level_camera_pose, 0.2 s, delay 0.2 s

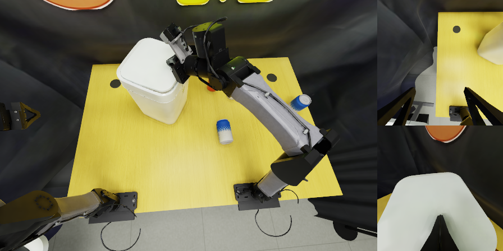R -53 398 376, -72 46 52, 58 -3 82, 0. L -480 406 180, -6 87 48, 100 2 8, 92. Camera 717, 3 94 35, 100 -3 0
R487599344428546552558497582000 L380602295494587548600502508092

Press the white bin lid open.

R492598339435559547558500581000 L380601295
